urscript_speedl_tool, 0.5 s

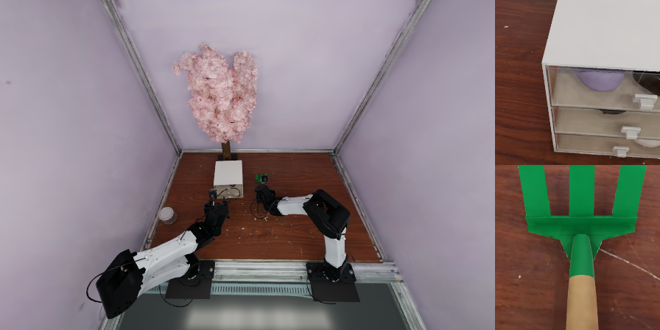R 87 833 503, -6 61 79, 100 -1 8, 17. L -152 734 392, -8 38 92, 99 -2 10, 54. Camera 876, -1 77 64, 100 1 0

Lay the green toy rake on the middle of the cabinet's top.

speedl(in_tool([0.107, -0.025, -0.056, 0.13, 0.06, -0.08]), a=5) # right
rq_move(248) # right
speedl(in_tool([-0.014, -0.016, -0.013, -0.01, -0.01, 0.01]), a=5) # left
rq_move(97) # left
